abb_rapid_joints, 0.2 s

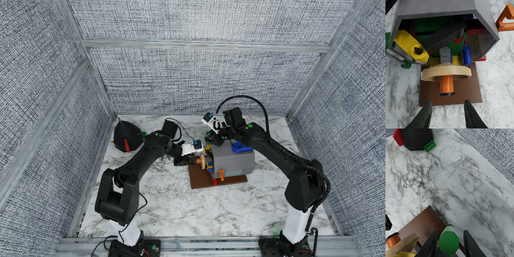R joints 29 111 98 -34 -18 -19, 434 -3 195, 41 58 -70, 81 -58 0, 34. L joints -19 100 77 -45 40 60, 333 73 153, 7 -70 -71, -100 -6 -4, 41. Camera -92 98 900, 63 -3 -78, -1 -100 3
T_ROB_R: MoveAbsJ [28.8,110.9,97.6,-33.8,-18.2,-18.6], vmax, fine, tool0;
T_ROB_R: g_MoveTo 33.8;
T_ROB_L: MoveAbsJ [-18.6,99.8,77.0,-44.7,39.6,60.0], vmax, fine, tool0;
T_ROB_L: g_MoveTo 40.6;

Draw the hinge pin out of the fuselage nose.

T_ROB_R: MoveAbsJ [28.9,110.9,97.4,-33.9,-17.9,-18.8], vmax, fine, tool0;
T_ROB_R: g_MoveTo 28.6;
T_ROB_L: MoveAbsJ [-18.6,99.8,76.9,-44.7,39.6,60.0], vmax, fine, tool0;
T_ROB_L: g_MoveTo 40.9;
